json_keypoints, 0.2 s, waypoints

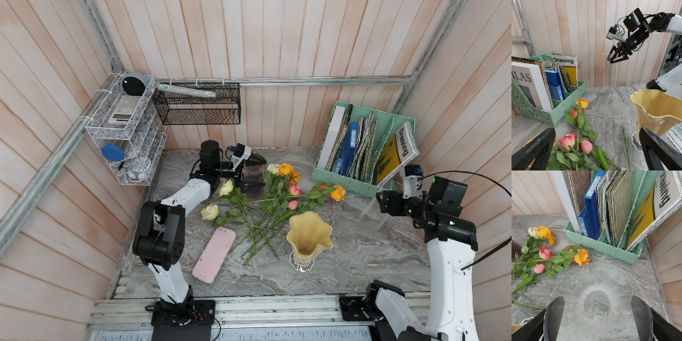R 264 -356 277, 78 3 -62, 0 -100 -5, 76. L 365 41 280, -9 -100 -2, -100 9 1, 92. Camera -130 68 895, 63 -1 -77, -2 -100 -1
{"right": {"points": [170.3, -359.5, 351.7, 264.6, -308.5, 279.7, 264.3, -403.9, 275.0]}, "left": {"points": [375.9, 160.4, 282.7, 309.0, 46.2, 280.6, 420.2, 35.7, 279.1]}}

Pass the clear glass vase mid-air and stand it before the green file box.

{"right": {"points": [159.4, -370.7, 332.3, 262.3, -344.5, 261.1, 245.9, -431.4, 260.4]}, "left": {"points": [375.9, 160.4, 282.7, 308.7, 46.3, 280.6, 420.6, 35.7, 279.1]}}
